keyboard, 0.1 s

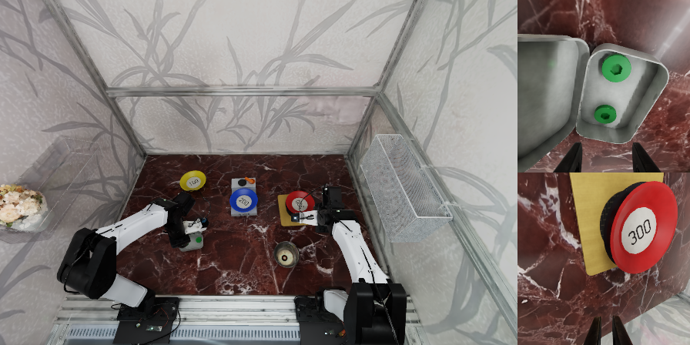R 228 783 402, 1 88 48, 2 -48 88, 12. L -318 854 339, -11 99 -2, 44 3 -90, 42. Camera 905, -1 78 63, 100 1 0

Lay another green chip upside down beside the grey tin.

R> x1 L> s1 e3 l1 z2
